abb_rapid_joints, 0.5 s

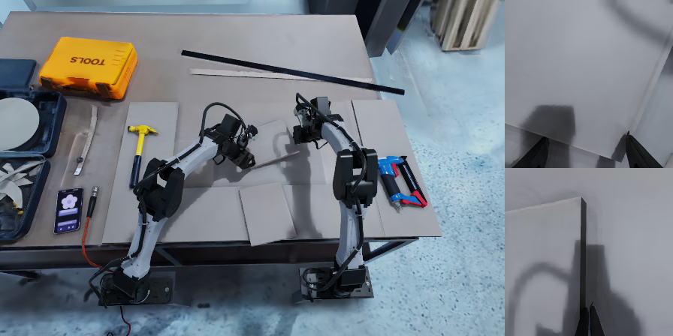R joints 4 134 106 -38 -19 -7, 539 -223 42, 37 35 -86, 30 -92 -25, 0. L joints -31 140 113 -38 21 11, 457 -30 26, 16 -51 -85, -74 -63 23, 68. Camera -88 -24 985, 46 -3 -89, -3 -100 1
T_ROB_R: MoveAbsJ [3.5,134.1,105.6,-37.8,-18.6,-6.8], vmax, fine, tool0;
T_ROB_R: g_MoveTo 0.0;
T_ROB_L: MoveAbsJ [-30.7,140.3,112.9,-37.9,21.1,10.9], vmax, fine, tool0;
T_ROB_L: g_MoveTo 67.8;

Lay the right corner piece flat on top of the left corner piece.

T_ROB_R: MoveAbsJ [6.0,130.0,104.7,-37.7,-24.5,-6.6], vmax, fine, tool0;
T_ROB_L: MoveAbsJ [-32.4,134.8,112.4,-36.4,24.5,11.9], vmax, fine, tool0;
T_ROB_L: g_MoveTo 66.7;
